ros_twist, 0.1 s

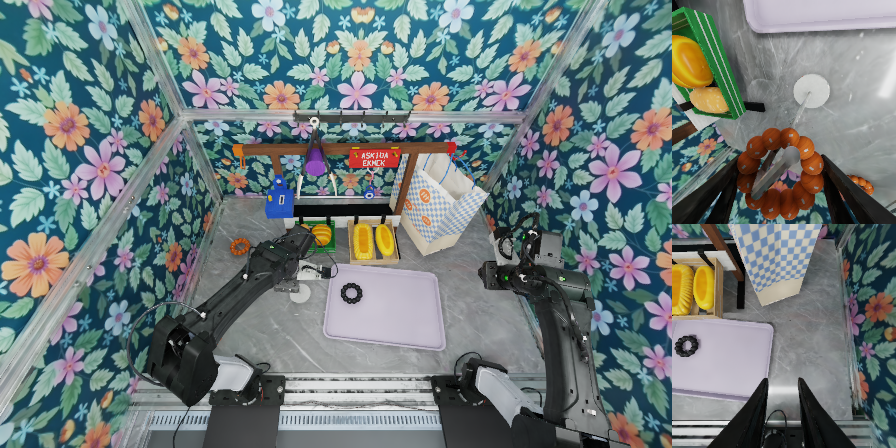R 232 -334 256, 56 1 -83, 0 -100 -1, 33. L 282 201 163, 41 8 -91, -91 8 -40, 75. Camera -127 72 901, 63 -1 -78, 0 -100 1

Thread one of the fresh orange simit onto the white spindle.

right_twist: {linear: {x: 0.000, y: 0.000, z: 0.000}, angular: {x: 0.00, y: 0.00, z: 0.00}}
right_gripper: {position: 0.032}
left_twist: {linear: {x: 0.000, y: 0.001, z: -0.007}, angular: {x: -0.16, y: 0.10, z: 0.00}}
left_gripper: {position: 0.071}
